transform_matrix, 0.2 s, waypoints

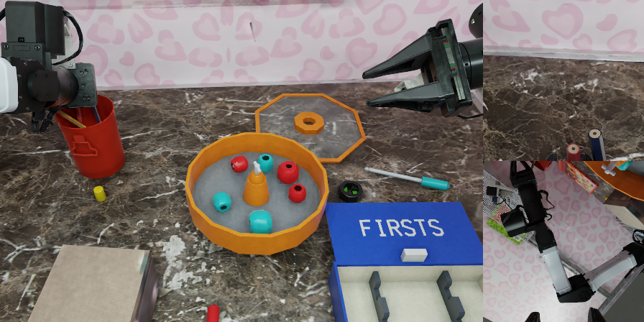R 355 -172 257, 5 96 -27, -79 -12 -60, 32. L 552 268 140, 82 10 -56, 9 -99 -5, 14. Camera -56 19 543, 71 -4 -70, -6 -100 0
right matrix: 0.612 -0.789 0.053 0.355 -0.243 -0.124 0.962 -0.172 -0.753 -0.601 -0.268 0.257; gripper: 0.032
left matrix: 0.562 0.094 0.822 0.552 0.014 -0.994 0.105 0.268 0.827 -0.048 -0.560 0.140; gripper: 0.014

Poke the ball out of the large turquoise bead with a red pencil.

right matrix: 0.612 -0.789 0.053 0.355 -0.243 -0.124 0.962 -0.172 -0.752 -0.602 -0.268 0.258; gripper: 0.034
left matrix: 0.562 0.093 0.822 0.552 0.013 -0.994 0.104 0.268 0.827 -0.048 -0.560 0.140; gripper: 0.012
